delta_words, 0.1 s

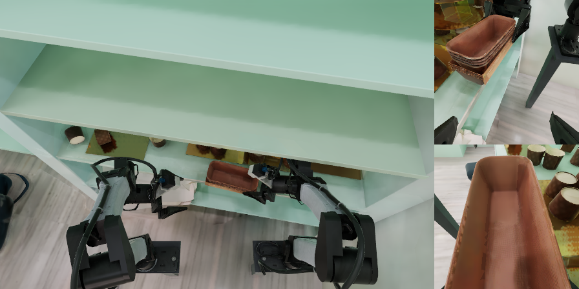R 120 842 315, -84 49 25, 27 -3 96, 75. L -100 806 264, 89 44 14, 16 -1 -99, 92. Camera 917, 1 88 48, 100 -2 0

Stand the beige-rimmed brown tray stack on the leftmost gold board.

R left 20 down 9 near 27 tipnear 3 ccw 4 close 5 L right 0 tipaway 0
